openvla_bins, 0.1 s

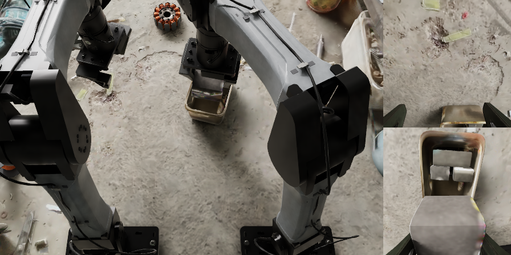R 39 -106 651, 1 36 93, 98 19 -9, 68. L -178 -136 674, 3 36 93, 28 -90 34, 92. Camera 724, -1 -36 -93

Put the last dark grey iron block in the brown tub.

128 128 129 127 128 129 75 128 128 128 128 128 128 254
